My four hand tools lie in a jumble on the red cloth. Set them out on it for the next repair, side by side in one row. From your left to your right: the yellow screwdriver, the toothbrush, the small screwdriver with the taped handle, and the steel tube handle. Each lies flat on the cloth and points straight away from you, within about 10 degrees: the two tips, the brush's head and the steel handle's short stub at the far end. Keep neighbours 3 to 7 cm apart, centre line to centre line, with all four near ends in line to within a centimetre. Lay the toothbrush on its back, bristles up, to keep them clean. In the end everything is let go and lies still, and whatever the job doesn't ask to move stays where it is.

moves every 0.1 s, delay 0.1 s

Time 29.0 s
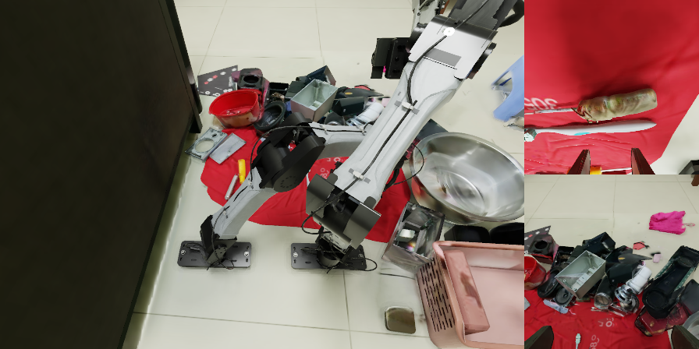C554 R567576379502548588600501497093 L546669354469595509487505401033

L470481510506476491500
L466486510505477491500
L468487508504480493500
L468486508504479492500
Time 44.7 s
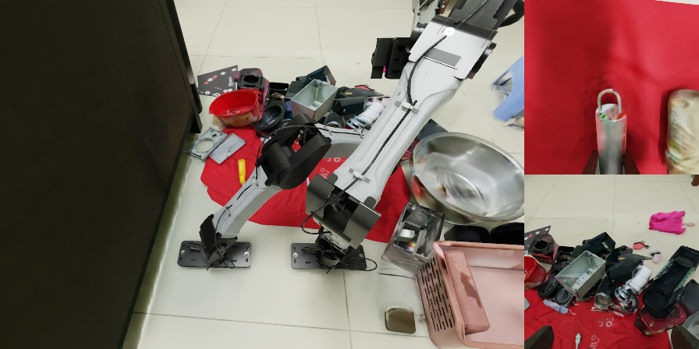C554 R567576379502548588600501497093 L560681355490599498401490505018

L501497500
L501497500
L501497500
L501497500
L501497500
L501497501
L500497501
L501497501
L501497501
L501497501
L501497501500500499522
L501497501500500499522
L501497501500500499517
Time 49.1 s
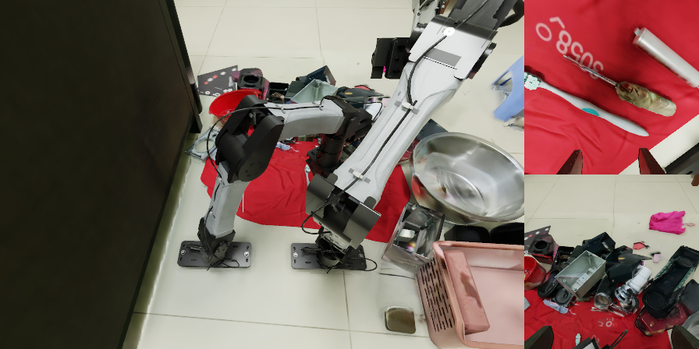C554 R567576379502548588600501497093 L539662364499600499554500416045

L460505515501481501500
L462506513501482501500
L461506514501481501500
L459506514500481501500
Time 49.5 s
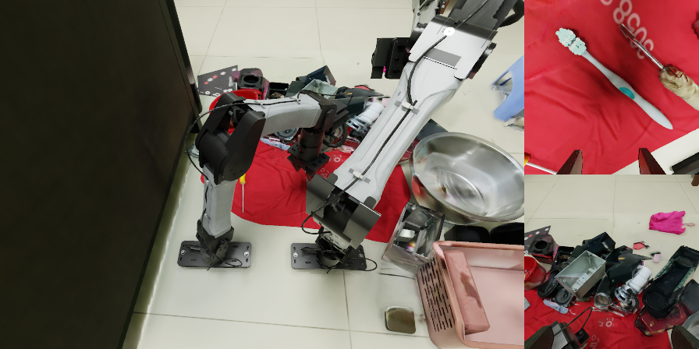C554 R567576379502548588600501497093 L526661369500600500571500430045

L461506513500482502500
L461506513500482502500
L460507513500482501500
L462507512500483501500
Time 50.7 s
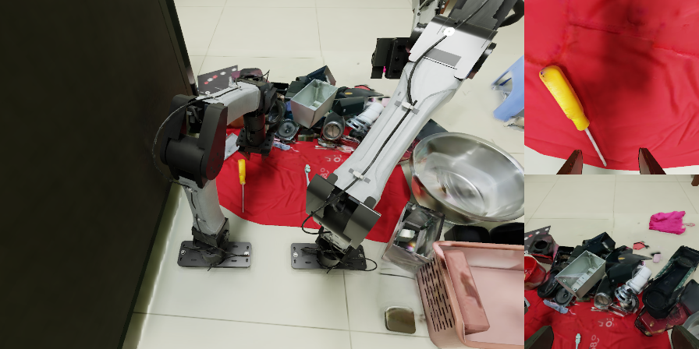C554 R567576379502548588600501497093 L490661383501600500598499481045

L470510506499485501500
L477510503499488502500
L483514501499490502500
L488518499499491502500
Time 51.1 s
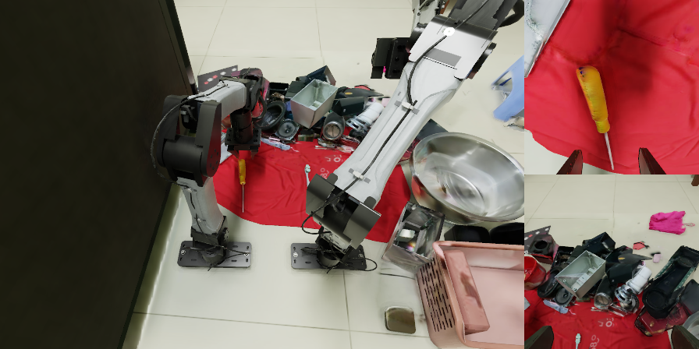C554 R567576379502548588600501497093 L483662386502600501600498495045

L489520498498491502500
L490520497497491502500
L490520497497492502500
L490521496497492502500
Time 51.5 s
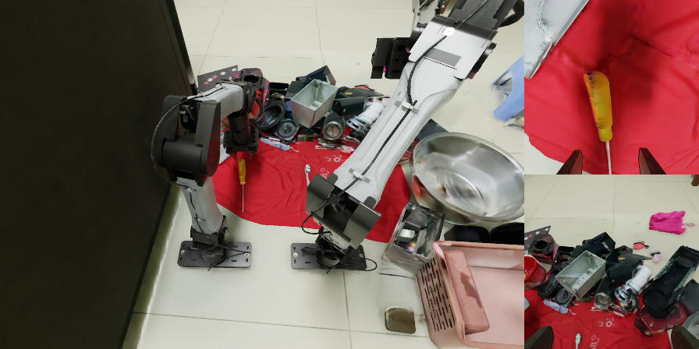C554 R567576379502548588600501497093 L482664387502600503600498501045

L490522495496493502500
L491521495496493502500
L492519495496495502500
L493517494495496502500
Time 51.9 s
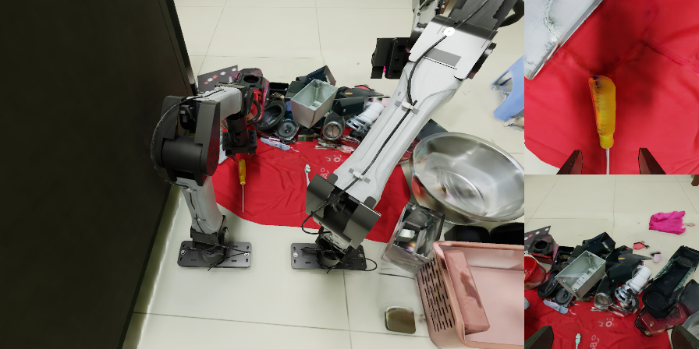C554 R567576379502548588600501497093 L481666387502600504600497507045

L494516494495498502500
L494516494495498502500
L494515494495498503500
L494515494496498503500
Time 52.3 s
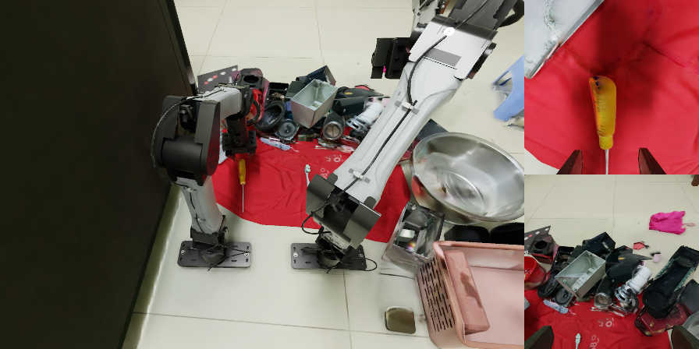C554 R567576379502548588600501497093 L480666387503600503600497508045

L494513495497499502500
L496507497
L497503500
hold
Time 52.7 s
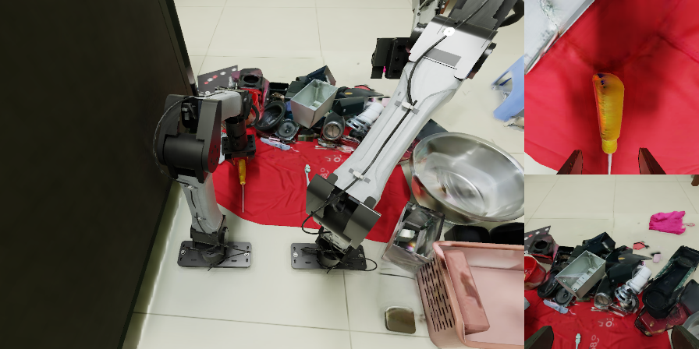C554 R567576379502548588600501497093 L479670386502600500599498510045

hold
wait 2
L499510500
L498520501500501501500
L498527498
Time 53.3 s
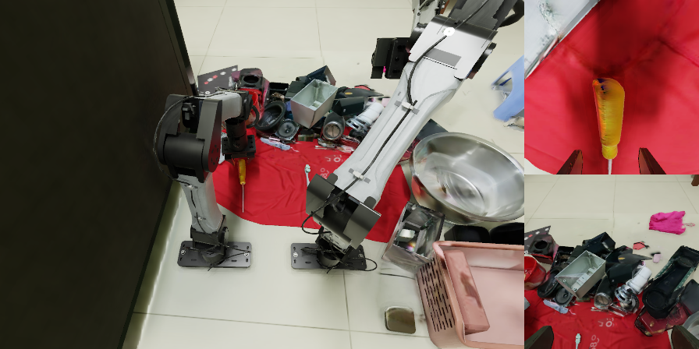C554 R567576379502548588600501497093 L479672386502600501599498510045

L498528497
L499521497
L499515498
L500508499
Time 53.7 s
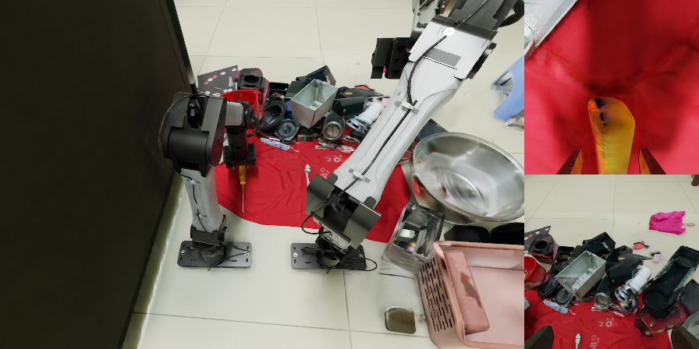C554 R567576379502548588600501497093 L479681386501600500599499510045

L500505500
L500503500
L500503500
L500502499
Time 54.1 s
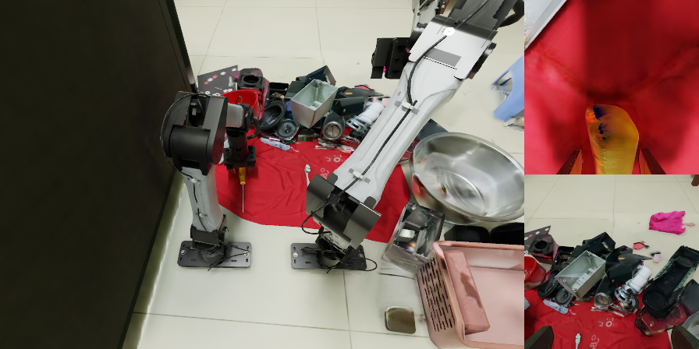C554 R567576379502548588600501497093 L479682386501600500599499510045

hold
L500502499499501501460
L500502499500501501460
L499502499499501501476
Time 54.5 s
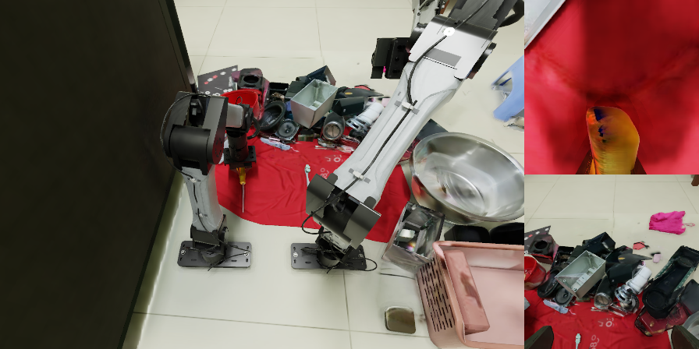C554 R567576379502548588600501497093 L479683386501600500599499510024

L499502499499501501476
L499501499499501501476
L500491500502501500490
L500480501505501500490
L500465502509501499490
L501451504515501497490
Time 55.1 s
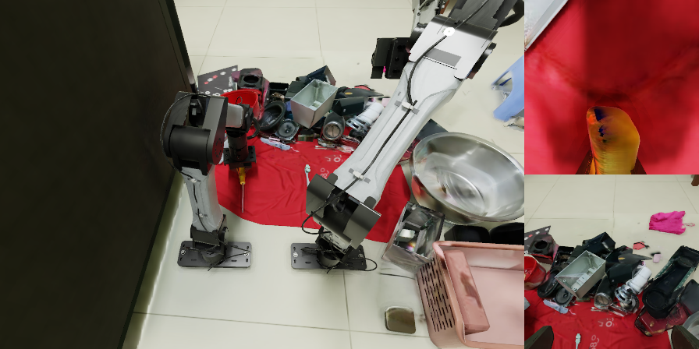C554 R567576379502548588600501497093 L478681386500600501600500510024

L503458506513501496490
L503473504508501497490
L503488501503501498490
L503490502503500498490
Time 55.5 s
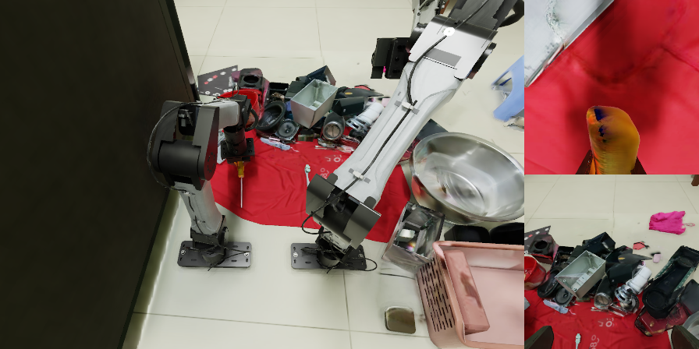C554 R567576379502548588600501497093 L478672387501599510600498509024

L503490501503500498490
L503490501
L503490501502500498490
L503492501
L503494502
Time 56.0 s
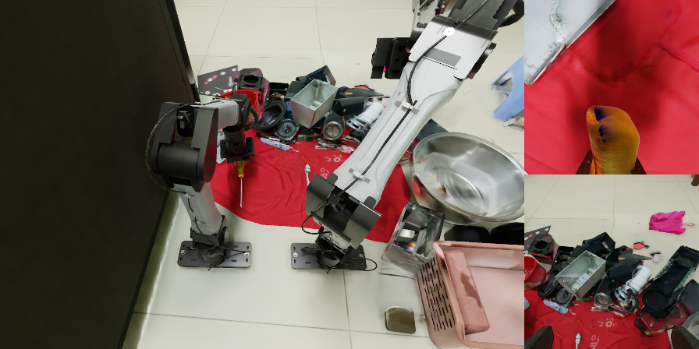C554 R567576379502548588600501497093 L478671386501599511600498509024

L503496503
L502496503
L502497503
L502497503
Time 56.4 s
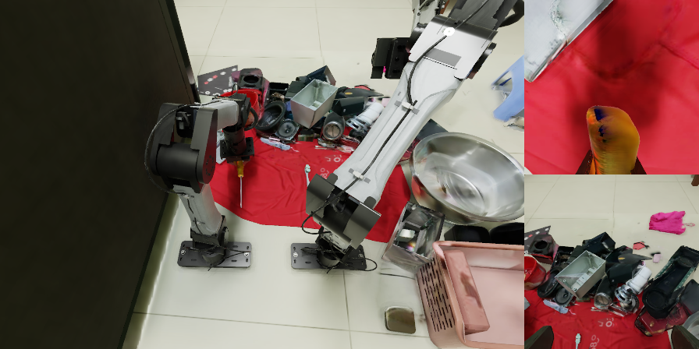C554 R567576379502548588600501497093 L478671386502599511600497509024

L502497503
L501497503
L501498503
hold
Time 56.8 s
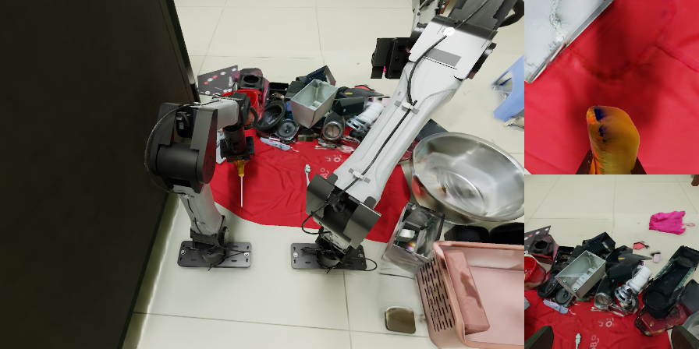C554 R567576379502548588600501497093 L479670387503599512599496509024

hold
hold
hold
L500495500
L500490500
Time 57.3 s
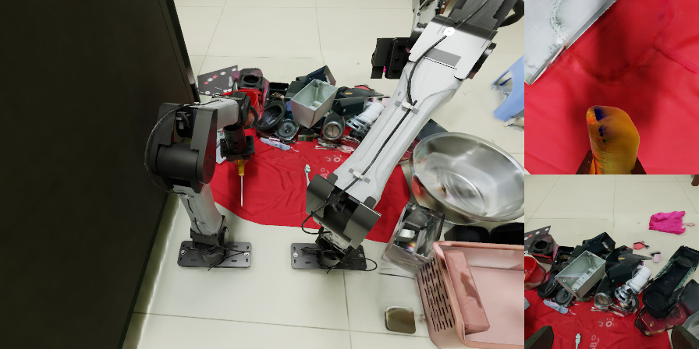C554 R567576379502548588600501497093 L479670387502599512599496509024

L500491501501514502490
L500494502502528503490
L499498501502546506490
L499500500502559508490
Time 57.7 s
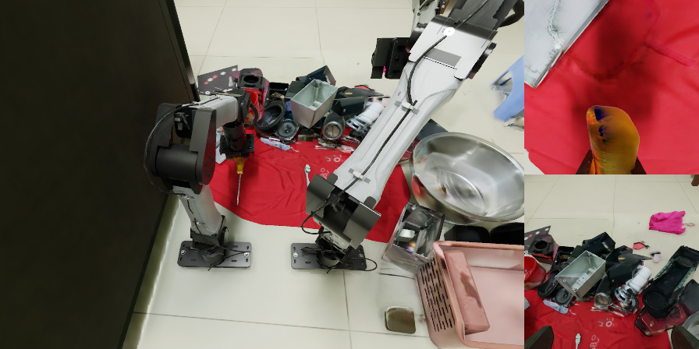C554 R567576379502548588600501497093 L479667387503599512600499490024

L500500500502566509490
L500500500502570509490
L499500500502572509490
L499500500503573510490
